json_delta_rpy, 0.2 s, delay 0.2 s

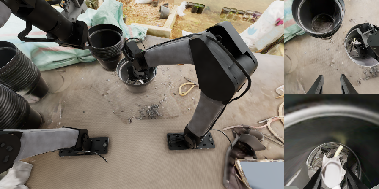R 343 -9 57, 47 8 -88, 17 -99 0, 41. L 282 169 301, 54 -14 -83, -26 -97 0, 30. Camera -85 -7 555, 52 -4 -85, -5 -100 1

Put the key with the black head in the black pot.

{"right": {"position": {"x": -0.3, "y": 0.2, "z": 0.5}, "grip": 0.00}, "left": {"grip": 0.32}}
